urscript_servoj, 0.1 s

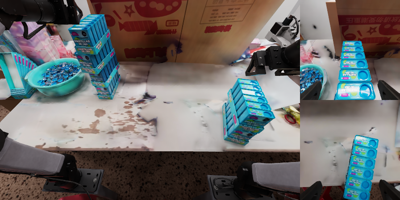R joints -12 76 100 -84 -5 -11, 277 -350 315, 49 0 -87, 0 -100 0, 92. L joints 2 81 102 -36 5 1, 426 317 452, 96 -4 -28, -4 -100 0, 92. Camera -81 -3 564, 67 5 -74, 5 -100 -3
servoj([-0.2170, 1.3310, 1.7449, -1.4687, -0.0928, -0.1877]) # right
rq_move(0) # right
servoj([0.0406, 1.4180, 1.7793, -0.6318, 0.0856, 0.0161]) # left
rq_move(0) # left

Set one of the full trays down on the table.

servoj([0.0173, 1.4540, 1.7116, -0.3671, 0.0472, -0.0091]) # left
